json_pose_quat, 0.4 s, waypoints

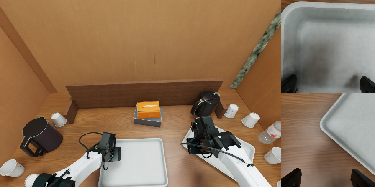R 220 -227 152, 32 0 -95, 1 -100 1, 54. L 242 205 24, 36 -1 -93, 4 -100 2, 69. Camera -43 31 820, 69 0 -73, -2 -100 -2
{"right": {"position": [0.220, -0.227, 0.152], "rotation": [0.002, 0.987, 0.004, 0.163], "gripper": 0.054}, "left": {"position": [0.242, 0.205, 0.024], "rotation": [0.007, 0.983, 0.021, 0.184], "gripper": 0.069}}

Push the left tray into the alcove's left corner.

{"right": {"rotation": [0.002, 0.987, 0.004, 0.164]}, "left": {"position": [0.259, 0.264, 0.026], "rotation": [0.002, 0.982, 0.003, 0.189], "gripper": 0.070}}
